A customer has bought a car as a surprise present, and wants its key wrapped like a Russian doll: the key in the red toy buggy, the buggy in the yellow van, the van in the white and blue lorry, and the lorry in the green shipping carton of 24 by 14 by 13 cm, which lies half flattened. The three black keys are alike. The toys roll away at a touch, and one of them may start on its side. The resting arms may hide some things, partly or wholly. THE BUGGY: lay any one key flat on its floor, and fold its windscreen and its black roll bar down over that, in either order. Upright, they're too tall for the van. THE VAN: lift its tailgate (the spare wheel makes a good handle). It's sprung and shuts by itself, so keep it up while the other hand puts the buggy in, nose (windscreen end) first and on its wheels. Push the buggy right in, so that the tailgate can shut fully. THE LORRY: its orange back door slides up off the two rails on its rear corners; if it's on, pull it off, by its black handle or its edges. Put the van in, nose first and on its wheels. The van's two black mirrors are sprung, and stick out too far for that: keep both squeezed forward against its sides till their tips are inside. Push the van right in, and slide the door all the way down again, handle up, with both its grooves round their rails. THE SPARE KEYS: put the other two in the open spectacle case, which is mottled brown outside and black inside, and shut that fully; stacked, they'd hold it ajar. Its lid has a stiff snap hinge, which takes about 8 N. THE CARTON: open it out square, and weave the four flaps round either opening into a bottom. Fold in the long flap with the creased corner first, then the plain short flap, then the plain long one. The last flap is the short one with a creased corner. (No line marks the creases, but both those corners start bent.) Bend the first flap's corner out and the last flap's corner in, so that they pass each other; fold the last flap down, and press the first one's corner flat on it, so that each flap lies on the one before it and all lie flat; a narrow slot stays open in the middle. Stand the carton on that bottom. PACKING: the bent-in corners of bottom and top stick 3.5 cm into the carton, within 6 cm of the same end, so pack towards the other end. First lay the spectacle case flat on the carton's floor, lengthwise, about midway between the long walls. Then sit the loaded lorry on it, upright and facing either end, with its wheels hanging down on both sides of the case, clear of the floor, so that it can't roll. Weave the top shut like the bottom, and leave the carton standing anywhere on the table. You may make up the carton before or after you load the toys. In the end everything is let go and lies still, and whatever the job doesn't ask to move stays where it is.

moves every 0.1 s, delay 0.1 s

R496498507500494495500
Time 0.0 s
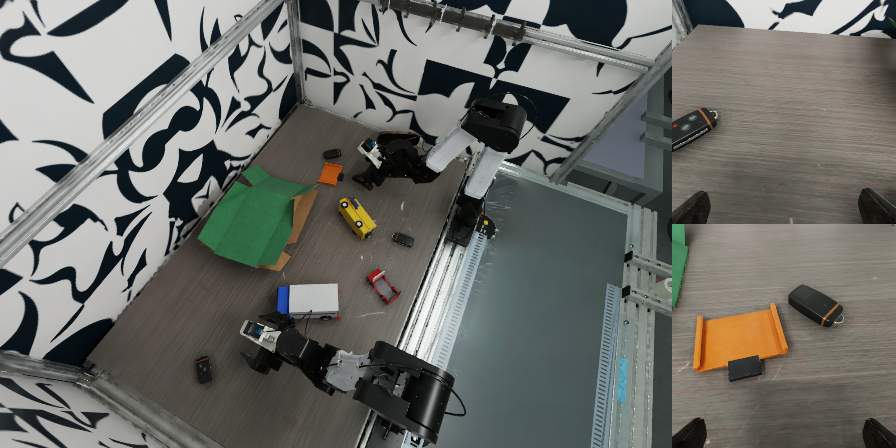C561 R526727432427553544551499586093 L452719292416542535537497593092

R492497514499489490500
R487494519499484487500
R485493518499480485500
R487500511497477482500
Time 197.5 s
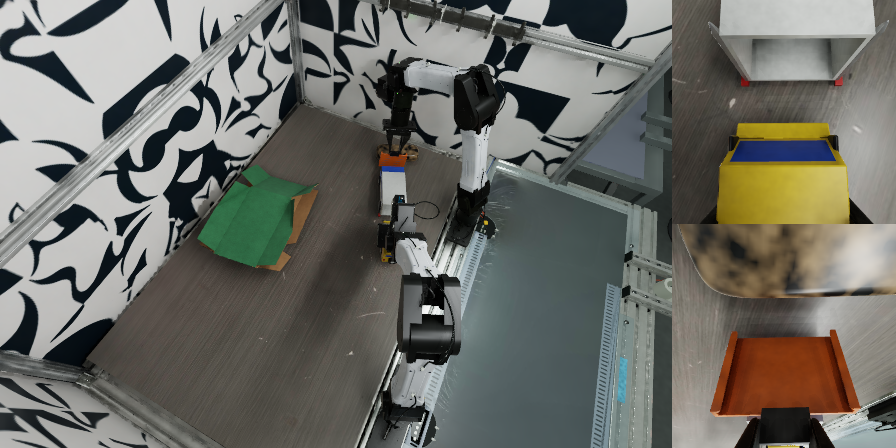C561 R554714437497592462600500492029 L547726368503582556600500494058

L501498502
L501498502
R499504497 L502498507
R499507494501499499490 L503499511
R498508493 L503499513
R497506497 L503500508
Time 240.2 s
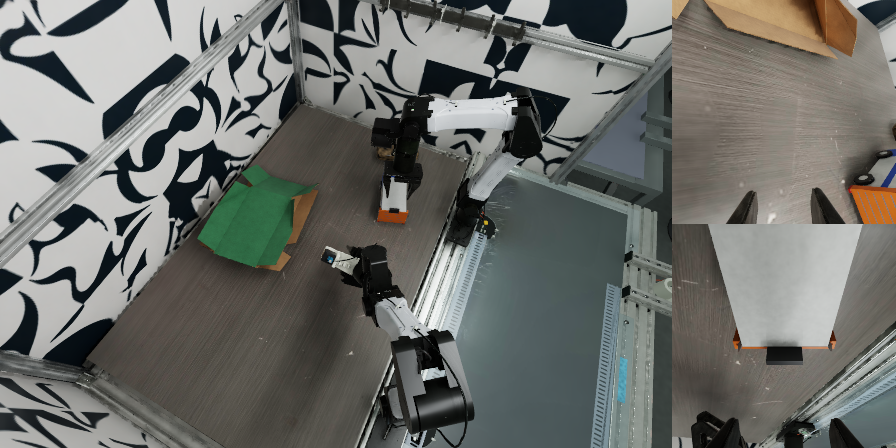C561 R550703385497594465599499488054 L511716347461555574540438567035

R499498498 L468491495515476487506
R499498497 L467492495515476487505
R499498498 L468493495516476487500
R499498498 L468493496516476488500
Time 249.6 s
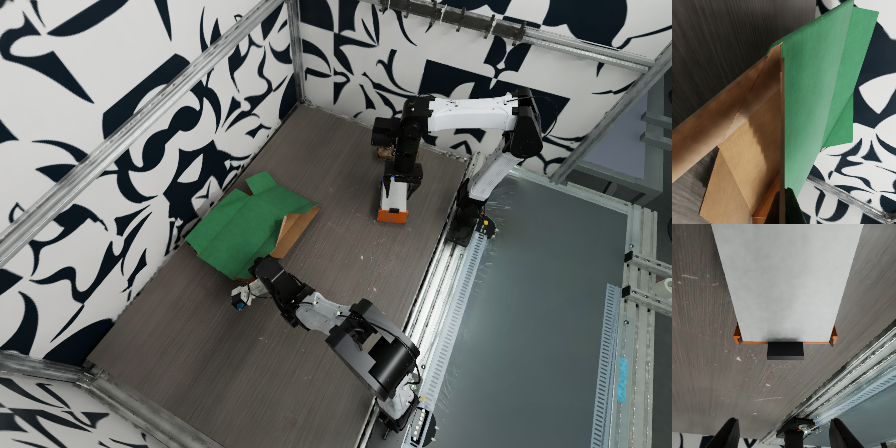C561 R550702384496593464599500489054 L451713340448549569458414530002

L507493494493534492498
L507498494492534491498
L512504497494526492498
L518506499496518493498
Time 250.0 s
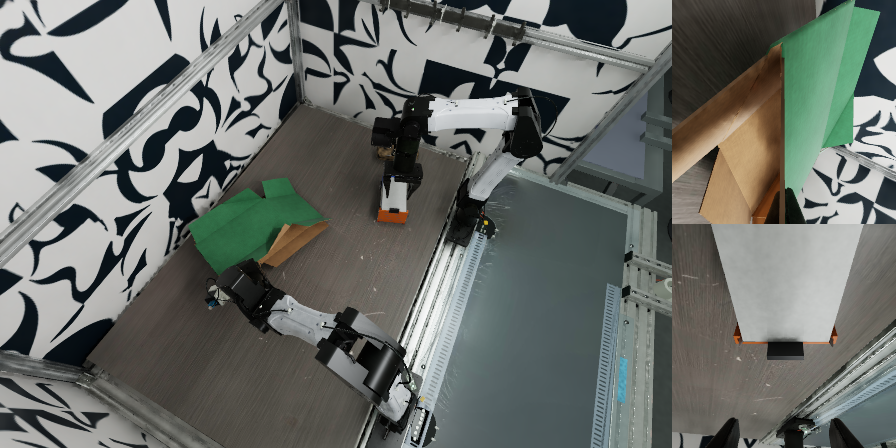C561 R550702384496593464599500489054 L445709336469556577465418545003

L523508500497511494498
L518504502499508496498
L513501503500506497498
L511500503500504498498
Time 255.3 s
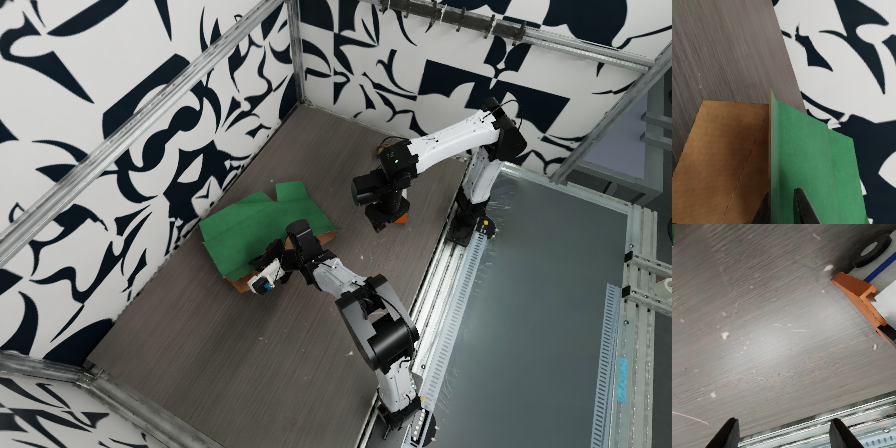C561 R540709365504600497579499561054 L449710335409541506468421552014

R490506482508480501500 L501500500500500500492
R488505481509478502500 L501500500500500500492
R487504484510477503500 L501500500500500500490
R486503484510477503500
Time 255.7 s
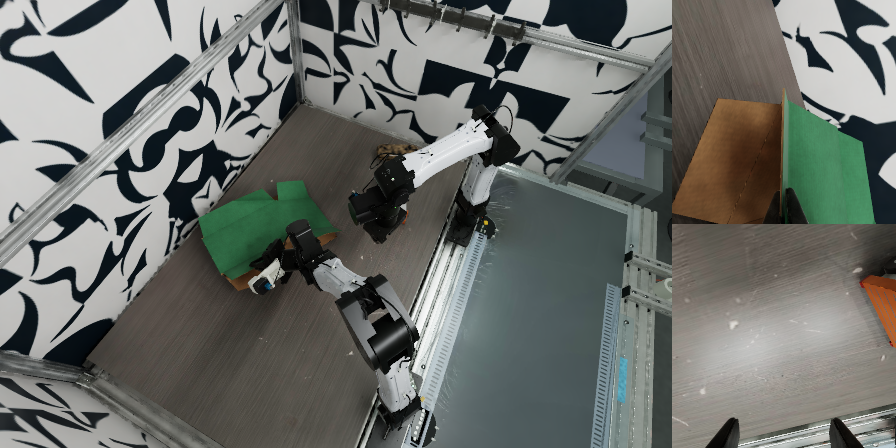C561 R538712358504600505566494575054 L449710335409541506468420551004

R486503485510477503495 L493500500496507499500
R486503485511477503495 L485499500493514498500
R486504485511476502491 L479499501491522497500
R486504485511476502494 L476499501490526496498
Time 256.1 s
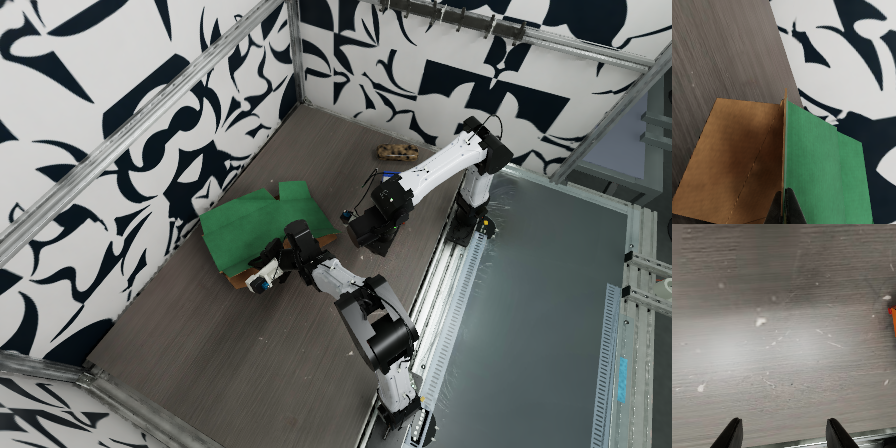C561 R534714352500599515545487588048 L447710336409541510470421553003

R486504485511476502486 L478498504490529497498
R486504486512476502488 L482496509491531499498
R486503485512476502489 L484494514493533500498
R485504485512476502495 L485491517495534502498
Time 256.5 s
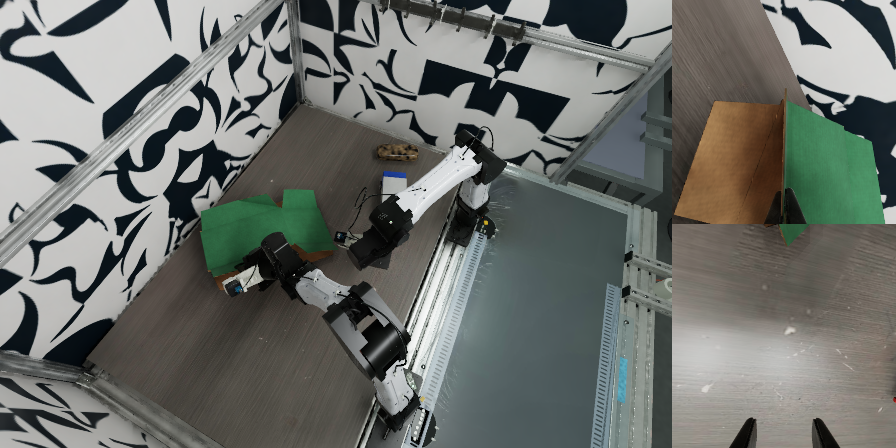C561 R531716345493597524522478595032 L438712334415547525478427564003

R486504485512477502485 L485490520497534503498
R485503485513477502487 L485488523499535504498
R485503484513477502490 L487490525500535504498
R485503484513476502500 L490493525501534503498
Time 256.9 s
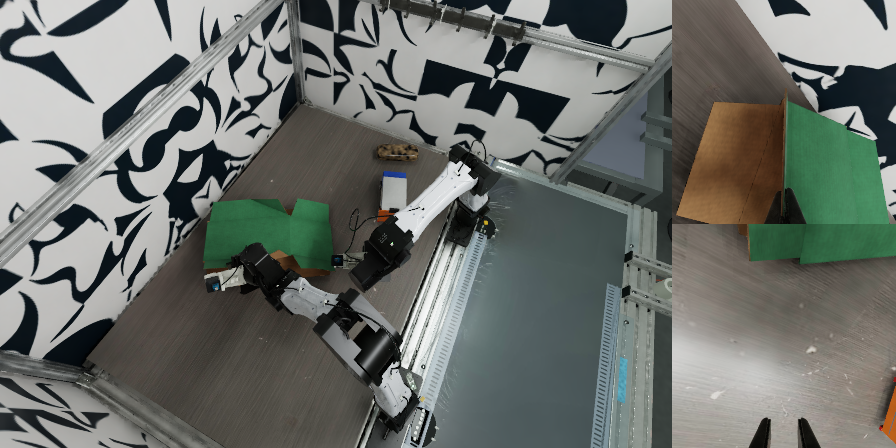C561 R527719339485594532499467595016 L432711337425549544496430571003

R485504485514477502490 L495494524501534503498
R484504484514477502491 L499495524501534502498
R483504483514477502492 L503495523501534502498
R484503483514477502500 L505495522501534502498
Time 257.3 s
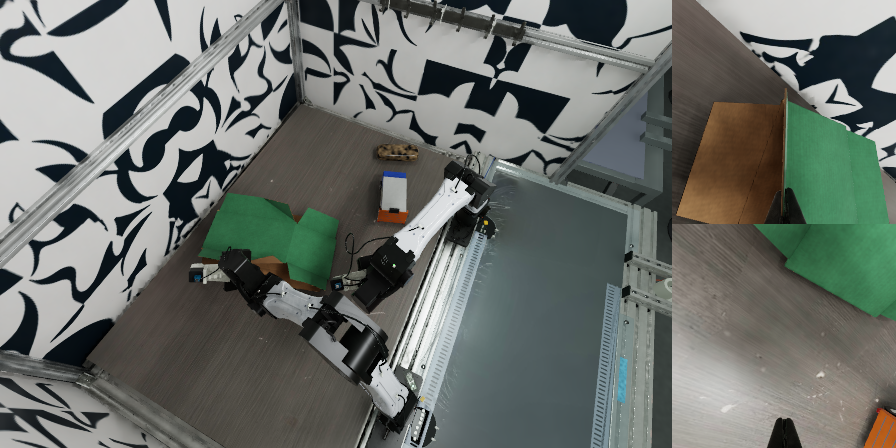C561 R524721332476589539477456587001 L428710342439549562515430570003

R484503483514477503500 L508496521502534502498
R483503482514477503500 L510497520502534502498
R483503481515477503500 L512497520502534501498
R482503480515477503500 L513497519502534501498
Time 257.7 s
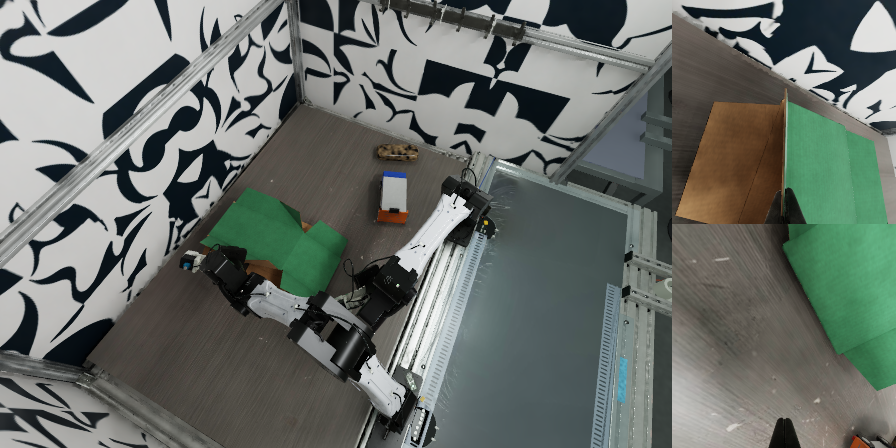C561 R521723327467584542460447575000 L428710347455549575531430564003

R482504481515477503500 L512497513502526501498
R482504481515477504500 L512497506502518501498
R481506484514480504500 L511498501502512500498
R480508487512482504500 L506497500503508501498
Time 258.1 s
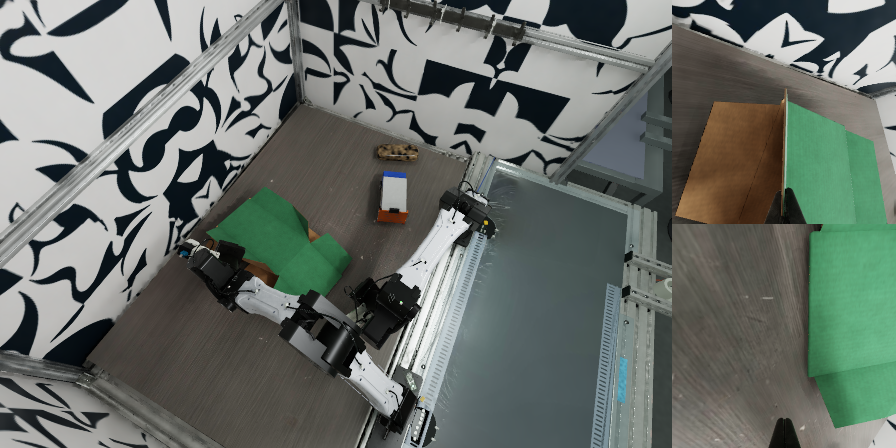C561 R517726320454577544444436552000 L430711351474550583545430556003

R479512495509488503500 L503495500504507502498
R480514502506493503500 L501494500504506502498
R482516508504497502500 L500494500504505502498
R488514509503499502500 L500494500504505502498
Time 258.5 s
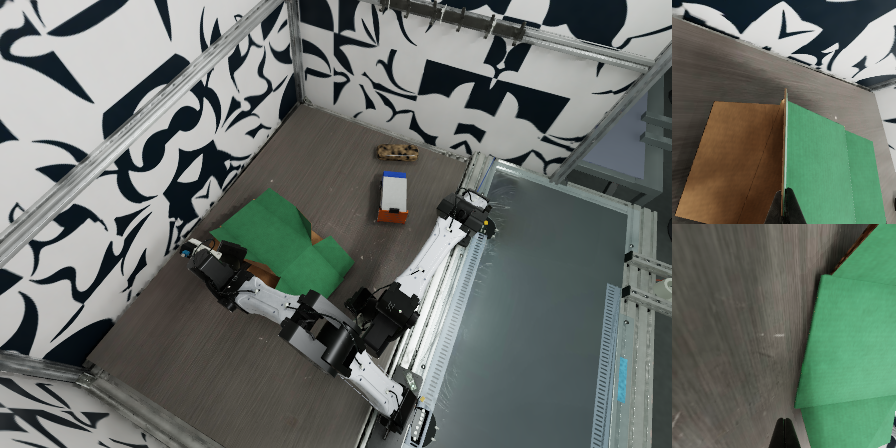C561 R512729316446573543439431539000 L431711351476550583545430555003

R489514511 L500494500504505502498
R490513511 L500494500504505502498
R491513510 L500494500504504502498
R492514511 L499494500504504502498
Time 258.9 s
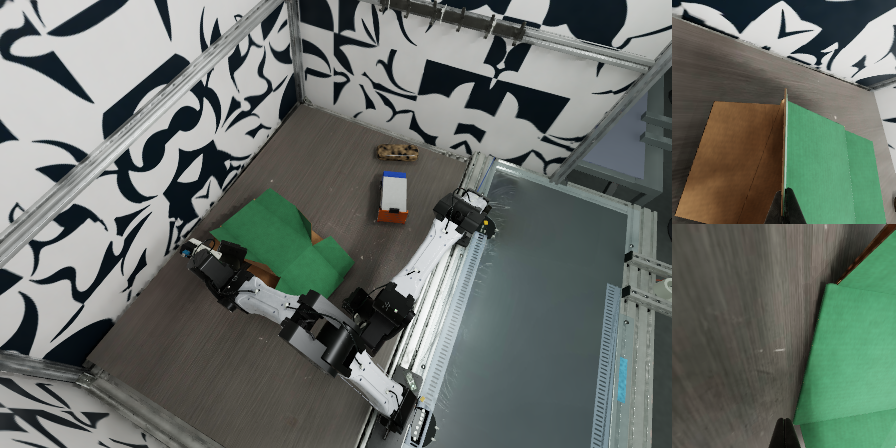C561 R510731317445572542439430538000 L431711351477550583546430555003

R494512510 L499495500503504502498
R494511510 L499495500503504502498
R493512510 L499495500503503502498
R493513511 L499495501503503502498
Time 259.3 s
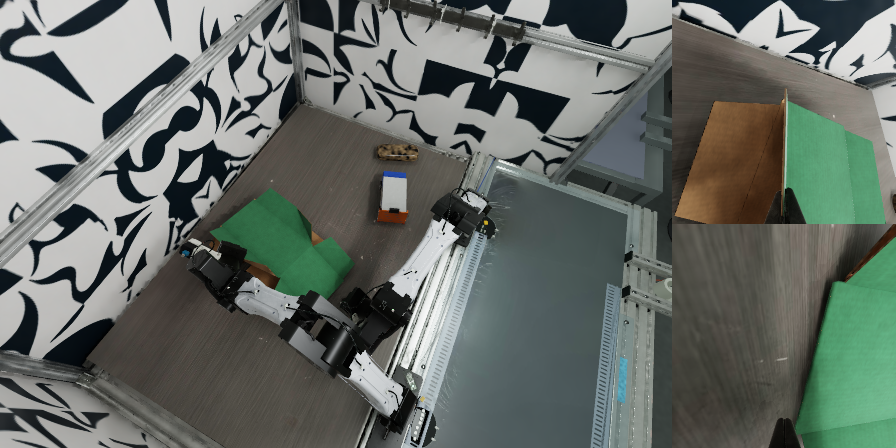C561 R509733318444572542439430537000 L431711351478550584546430554003

R494511510 L499496501503503502498
R496509510 L499496501503503502498
R497507508 L499495501503503502498
R498506508 L499496501503503502498
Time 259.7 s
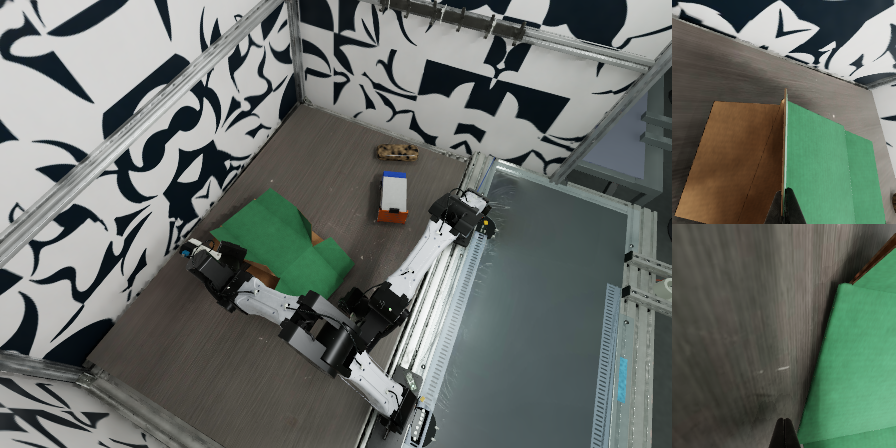C561 R508735319444572542439430537000 L431711351478550584546430554003

R498506508 L499496501503503502498
R498506508 L499496501503503502498
R498505508 L499496501503503502498
R498505508 L499496501503503502498
R498505508 L499496501502502502498
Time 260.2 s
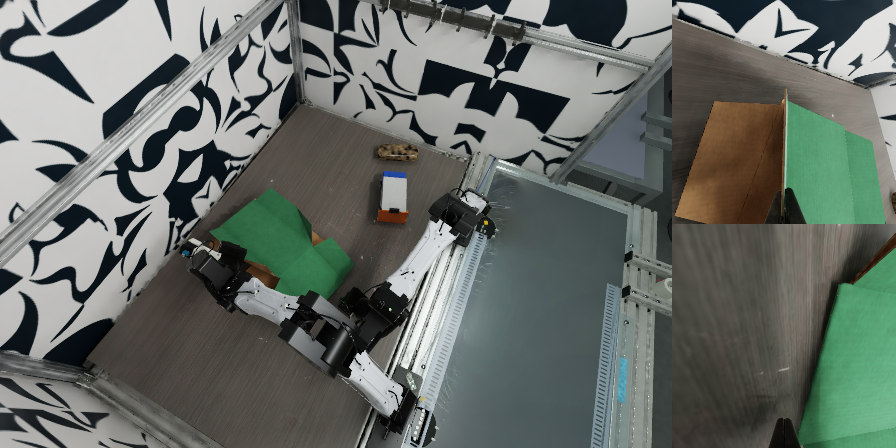C561 R508735319444571542439430537000 L431710351478549584547429553003

R498505508 L499496500502502502498
R498505508 L499497500
R498505508 L499497500
R499505506 L498498500
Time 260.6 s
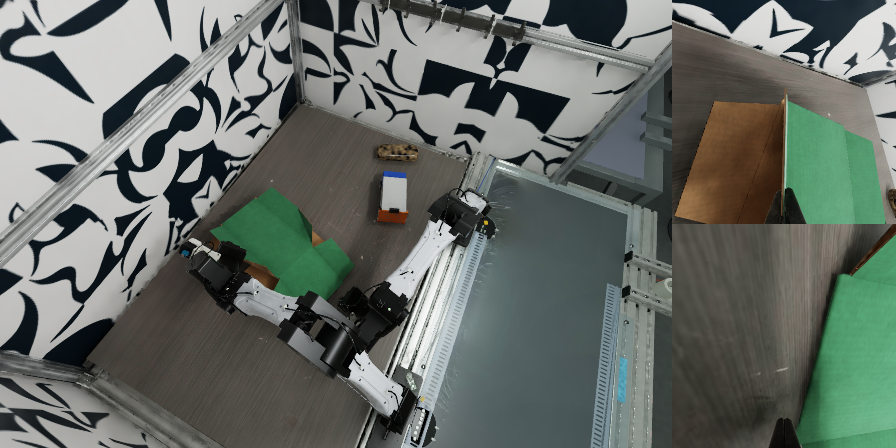C561 R507735320444571543439430537000 L432710351479548585548429551003

R499503503 L498498500
L498498500
L498499500
L498498500
L498498500
L499499500
L499498500
L498498500
L498499500
L498498500
L498499500
L499498501
L500506499
L501514498499500500498
L508508492498500499498
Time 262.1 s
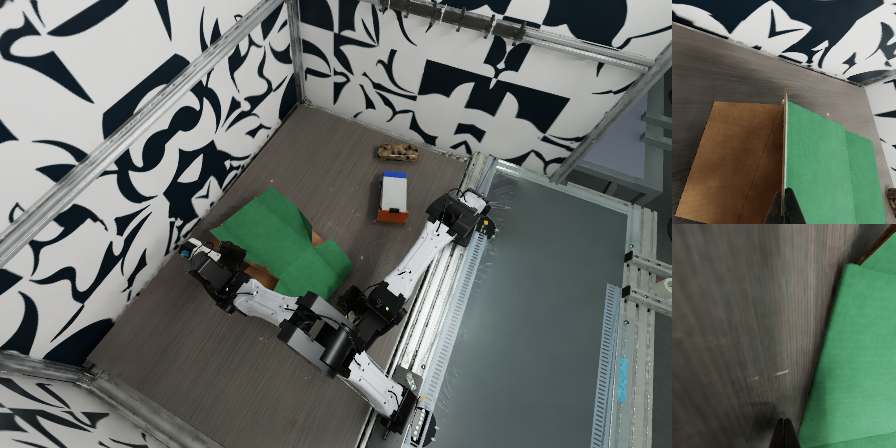C561 R507736321445571544439430537000 L432710351480547586548429551003

L515501485496500497498
L521491479495500496498
L525477477496501497498
L527465476
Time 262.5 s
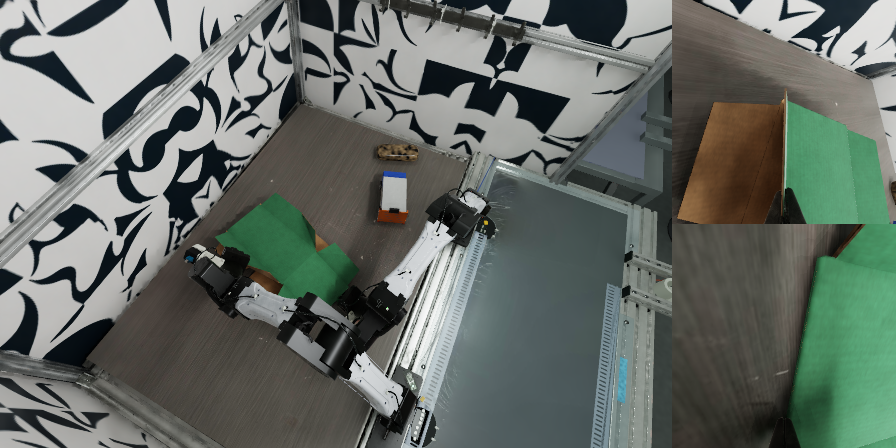C561 R507736321445571544440430537000 L434713348482550584547429553003

L531469474497500496498
L534478472497500495498
L536485471496501494498
L539491470496501493498
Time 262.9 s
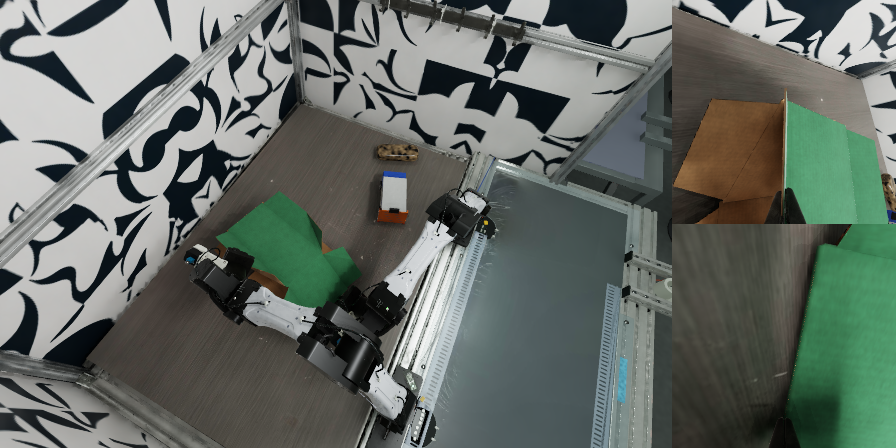C561 R507736320444571544440429537000 L440703342479550584548430553003

L542495471496501492498
L543499473496502491498
L541504477496502491498
L538509480496503490498
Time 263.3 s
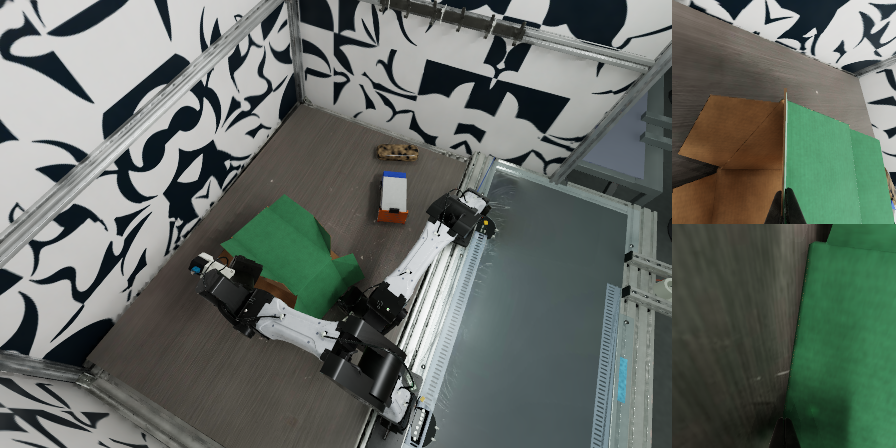C561 R507736320444571544440429537000 L446697334478550584548431554003

L532513486496503490498
L531515487496503490498
L531516488496503490498
L532516487496503490498
